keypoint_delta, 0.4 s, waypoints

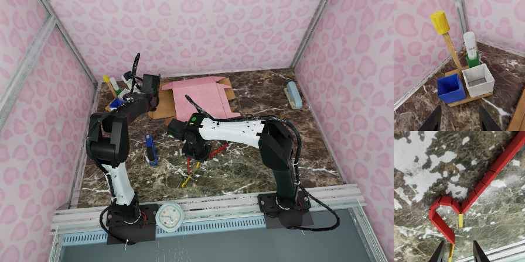R -19 791 350, 0 100 -1, 93 0 -38, 34. L -329 714 625, -74 43 52, 64 22 73, 43. Camera 869, -2 85 52, 100 3 0

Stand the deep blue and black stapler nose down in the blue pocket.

R500500500504500498496500502 L506473409618602446575606484
